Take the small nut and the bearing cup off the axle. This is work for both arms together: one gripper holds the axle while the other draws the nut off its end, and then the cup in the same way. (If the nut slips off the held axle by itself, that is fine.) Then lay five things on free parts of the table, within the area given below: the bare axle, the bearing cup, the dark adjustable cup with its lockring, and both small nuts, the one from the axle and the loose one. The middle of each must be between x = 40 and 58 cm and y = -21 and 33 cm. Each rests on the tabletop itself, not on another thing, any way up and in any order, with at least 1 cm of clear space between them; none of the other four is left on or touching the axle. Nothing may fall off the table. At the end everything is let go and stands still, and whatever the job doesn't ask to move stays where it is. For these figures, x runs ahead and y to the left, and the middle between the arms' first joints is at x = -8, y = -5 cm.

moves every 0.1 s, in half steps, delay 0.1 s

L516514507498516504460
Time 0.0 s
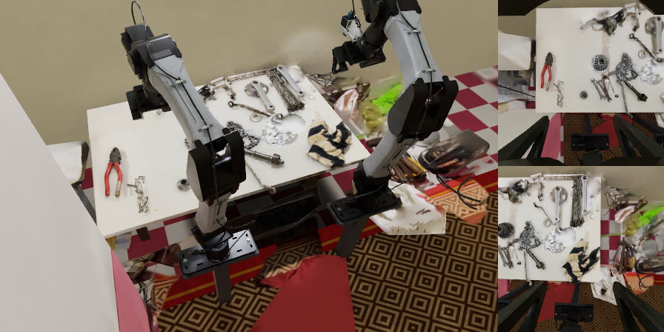C549 R569647463480587545592501540092 L442645416482589542592501539092

L533526512494532506460
L545534520494544509474
L547530520494550513492
L549530519497554514500
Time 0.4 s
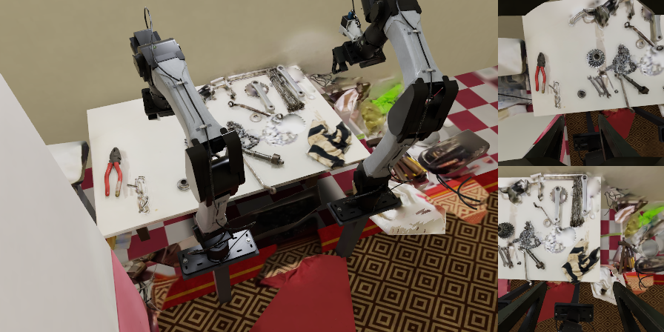C549 R569647463480587545592501540092 L448651418488591540597503523045

L550530516495554515500
L550530516495554515500
L549530519495556515500
L546532519495556515500
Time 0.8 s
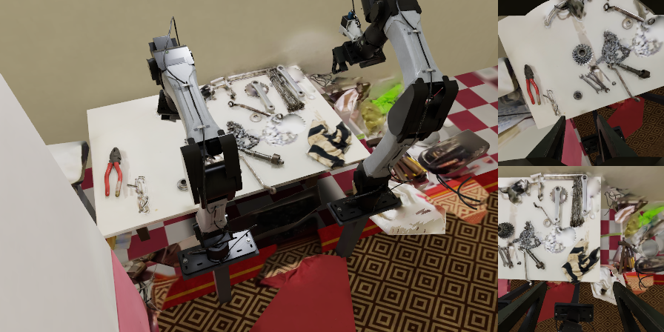C549 R569647463480587545592501540092 L456657421493592539600508499045

L546532519494556513500
L546534519494556513500
L546538521494556513500
L547542523493556511500
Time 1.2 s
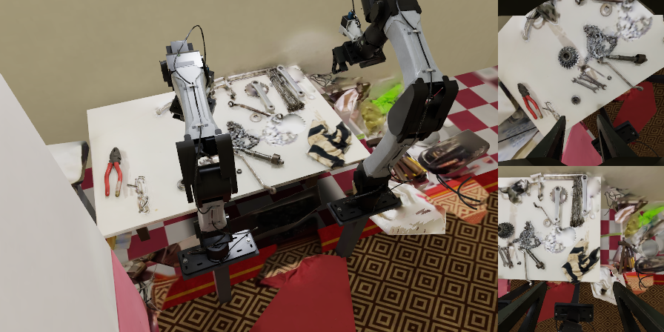C549 R569647463480587545592501540092 L464662424498593537595513472045

L546542521491556512500
L549542522491556512500
L549540522493556511500
L547542520493554511500
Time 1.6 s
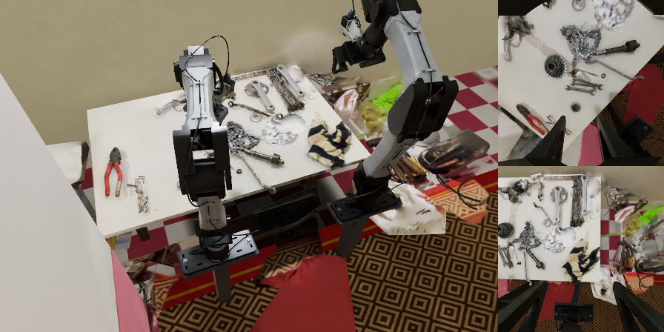C549 R569647463480587545592501540092 L472669428503595532583515447045

L547542520493554511500
L547542520493556511500
L547542520493556511500
L547542520493556511500
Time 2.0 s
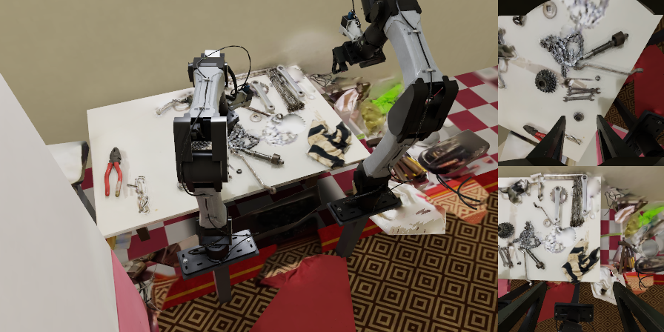C549 R569647463480587545592501540092 L481675431506596526566516426045

L547542520491556512500
L547542520491556512500
L549540522495556510500
L549534526496558509500
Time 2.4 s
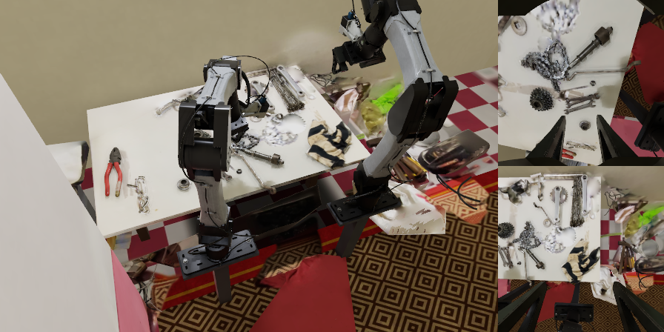C549 R569647463480587545592501540092 L490684434506598517540513409045

L549532526496558509500
L549530531496558509500
L551524537500558507500
L552522539501556506500
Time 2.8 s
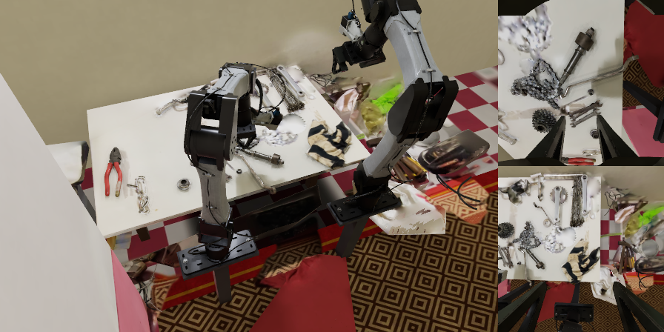C549 R569647463480587545592501540092 L496691435505599509516508402045

L553524538500558507500
L550524535499554505500
L545520531500548504500
L537514527500542504500
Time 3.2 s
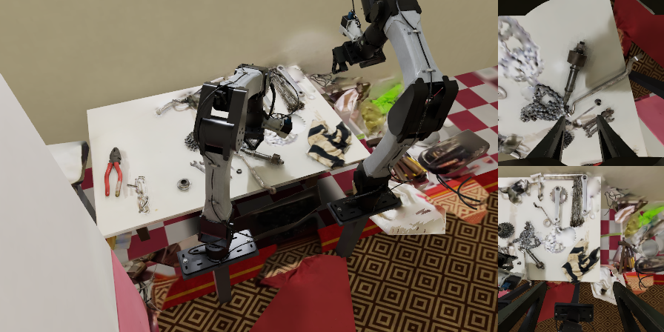C549 R569647463480587545592501540092 L504697439503600503490504401045

L526504524503530501500
L523502523503526501500
L521504520503524501500
L526504519501524502500
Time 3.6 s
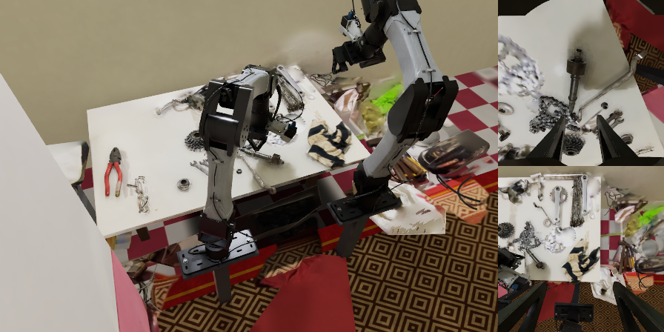C549 R569647463480587545592501540092 L507699440501600502477502403045

L525506518500522500500
L523504519500520500500
L522504517500520500500
L521504515502520499500
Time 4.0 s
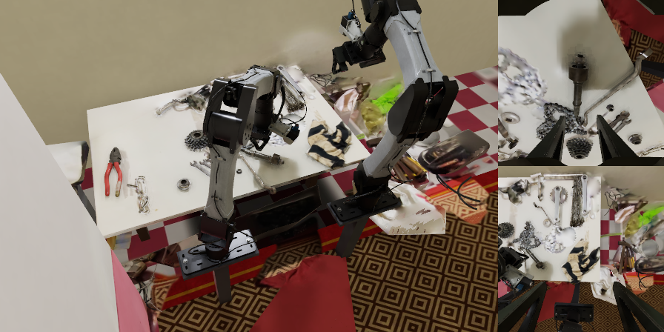C549 R569647463480587545592501540092 L510701442500600501468501405045

L516500511502516499500
L513498511502512499500
L512496512502508499500
L512496512502506499500
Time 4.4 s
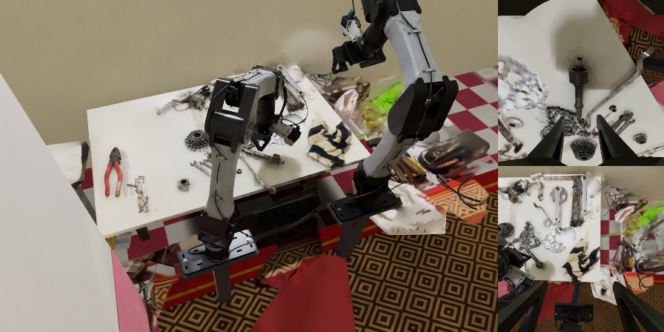C549 R569647463480587545592501540092 L511702442500600500464500407045

L511496510503506498500
L511496510502506499500
L509496506502506499500
L506498506
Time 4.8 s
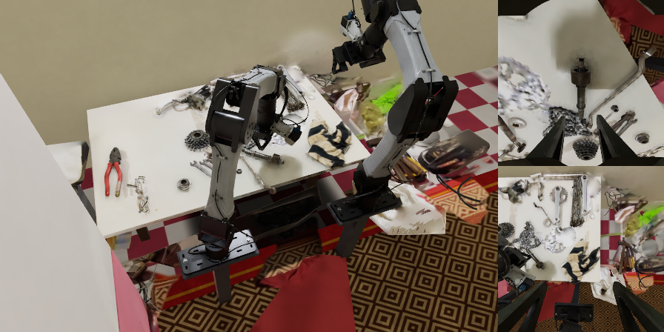C549 R569647463480587545592501540092 L512701443500600501463501407045

hold
hold
hold
hold
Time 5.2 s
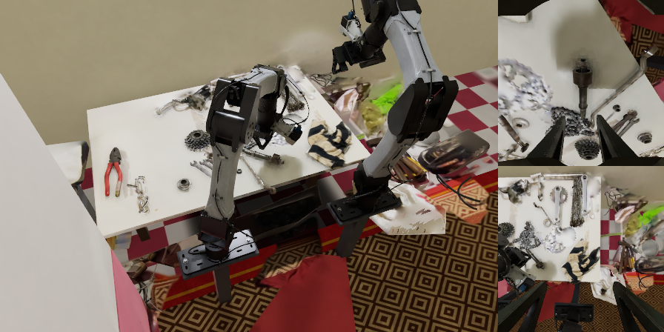C549 R569647463480587545592501540092 L512701444500600502461502408045

L501522497
L500544493
L497544488
L493552476492498502500
L496550482494498501500
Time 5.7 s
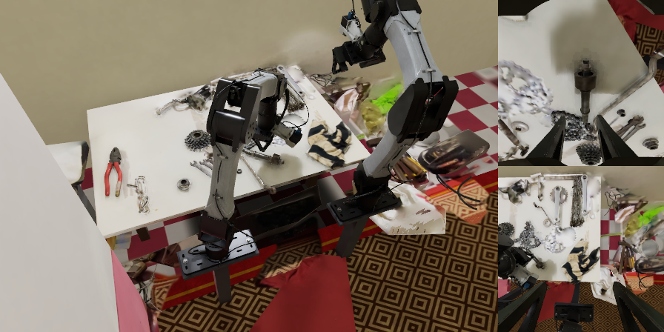C549 R569647463480587545592501540092 L513705444501600503461503408045

L495552480494498501500
L495542480494496501500
L493536481494496501500
L495532484
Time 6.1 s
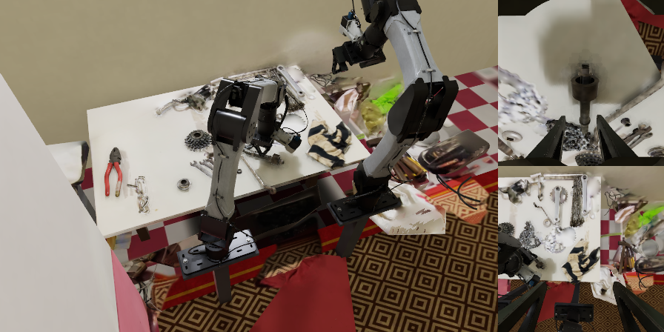C549 R569647463480587545592501540092 L513710444501600503461503408045

L494536483494496501500
L494536483494496501500
L494530483494496501500
L494528483
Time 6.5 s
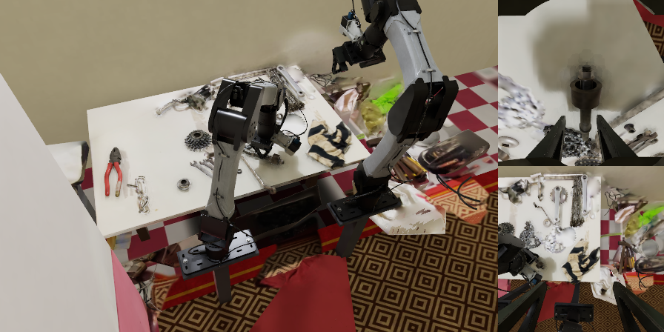C549 R569647463480587545592501540092 L513713444501600503461503408045

L495530484
L494528483
L494524483496496500500
L494518483
